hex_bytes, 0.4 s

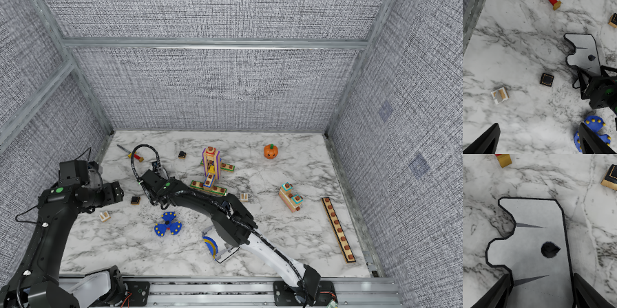R -285 837 519, -29 72 64, 92 3 38, 65. L -415 704 392, -3 86 50, 95 -13 27, 82. Camera 869, 0 77 64, 100 -1 0

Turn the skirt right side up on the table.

7BD80784080580B805BC481F74680489F7748821E7
